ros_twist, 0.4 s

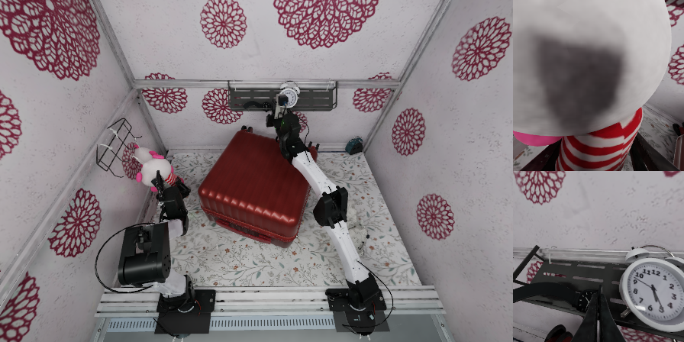R 661 -22 375, 95 24 21, 25 -97 -2, 4. L 410 416 152, 88 44 -21, 48 -82 31, 69. Camera -125 59 894, 63 -1 -77, -1 -100 0

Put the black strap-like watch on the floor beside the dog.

right_twist: {linear: {x: -0.001, y: 0.000, z: 0.001}, angular: {x: -0.01, y: 0.00, z: -0.01}}
right_gripper: {position: 0.000}
left_twist: {linear: {x: 0.000, y: 0.000, z: 0.000}, angular: {x: 0.00, y: 0.00, z: 0.00}}
left_gripper: {position: 0.029}
